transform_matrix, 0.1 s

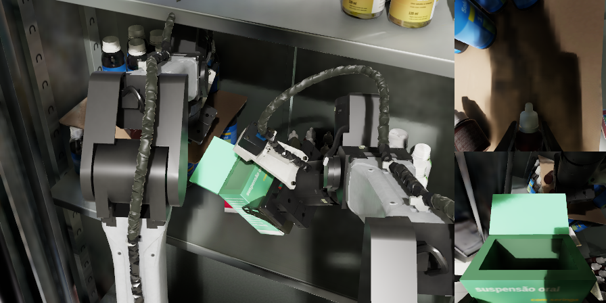R 300 104 173, 25 80 -54, 94 -6 34, 76. L 432 306 128, 49 34 -80, 9 -94 -34, 27. Camera -271 -94 709, 72 32 -62, 40 -92 0
right matrix: -0.239 0.939 0.249 0.300 0.596 -0.061 0.801 0.104 0.767 0.339 -0.545 0.173; gripper: 0.076
left matrix: 0.864 0.092 0.494 0.432 -0.095 -0.935 0.340 0.306 0.494 -0.341 -0.800 0.128; gripper: 0.027

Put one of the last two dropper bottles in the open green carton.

right matrix: -0.240 0.938 0.249 0.300 0.595 -0.061 0.801 0.104 0.767 0.340 -0.544 0.174; gripper: 0.069
left matrix: 0.802 -0.038 0.596 0.441 -0.271 -0.912 0.307 0.292 0.531 -0.408 -0.742 0.152; gripper: 0.020
